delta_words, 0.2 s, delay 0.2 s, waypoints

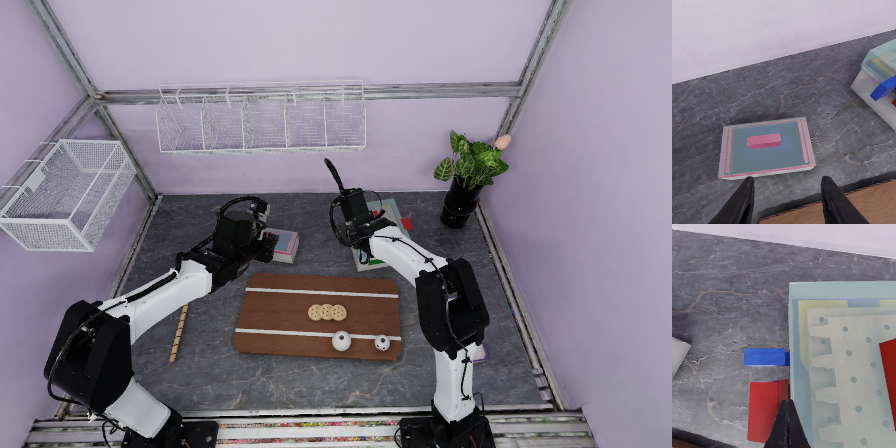R 39 767 607, -12 75 65, 98 -1 19, 0. L -187 717 552, 23 57 79, 95 3 -30, 46. Camera 881, -1 77 64, 100 1 0

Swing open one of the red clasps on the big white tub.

R left 4 down 5 near 6 tipnear 2 ccw 1 L left 1 near 1 tipaway 0 close 1
